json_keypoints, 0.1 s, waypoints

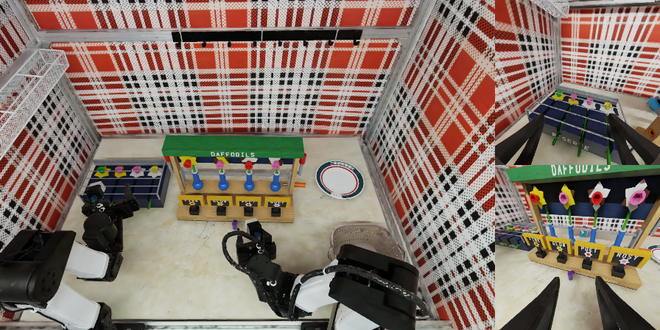R 246 -69 135, 95 26 -18, 26 -96 0, 51. L 365 342 162, 96 28 -2, 28 -96 7, 93. Camera -130 -72 877, 64 1 -77, 0 -100 -1
{"right": {"points": [132.1, -100.4, 156.5, 236.6, -35.1, 134.6, 255.3, -103.7, 134.4]}, "left": {"points": [249.7, 308.6, 164.6, 380.7, 288.6, 165.7, 348.8, 396.3, 157.5]}}

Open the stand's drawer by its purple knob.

{"right": {"points": [149.7, -63.0, 131.6, 257.1, -13.0, 91.6, 266.2, -82.6, 90.7]}}
